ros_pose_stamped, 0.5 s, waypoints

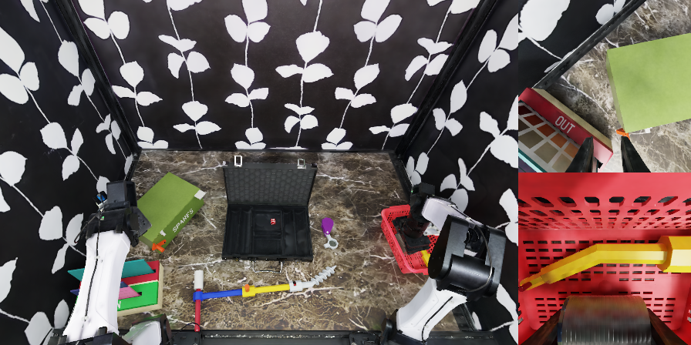R 300 -446 35, 3 -17 -98, -99 -12 -1, 65. L 251 409 190, 36 37 -85, 73 -68 1, 26. Camera -114 51 893, 64 -1 -77, 0 -100 1
right_pose: {position: {x: 0.3002, y: -0.4462, z: 0.0354}, orientation: {x: 0.746, y: -0.660, z: 0.070, w: 0.054}}
right_gripper: {position: 0.0649}
left_pose: {position: {x: 0.2511, y: 0.4085, z: 0.1903}, orientation: {x: -0.882, y: -0.386, z: -0.250, w: 0.101}}
left_gripper: {position: 0.0264}

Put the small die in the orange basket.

right_pose: {position: {x: 0.2952, y: -0.4318, z: 0.1049}, orientation: {x: 0.759, y: -0.645, z: 0.063, w: 0.058}}
right_gripper: {position: 0.0819}
left_pose: {position: {x: 0.3054, y: 0.3667, z: 0.1830}, orientation: {x: -0.927, y: -0.111, z: -0.337, w: 0.123}}
left_gripper: {position: 0.0275}
